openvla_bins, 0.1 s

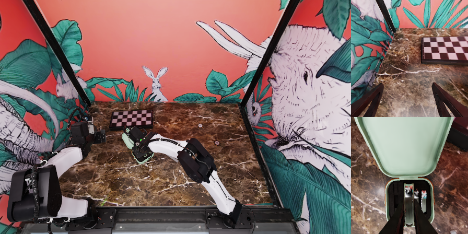R -191 186 911, -30 31 90, 78 -46 42, 17. L -446 88 881, -23 -20 95, 97 -5 22, 91. Camera 869, 2 -64 -77

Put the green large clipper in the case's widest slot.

128 128 128 128 128 128 34 128 128 128 128 128 128 255
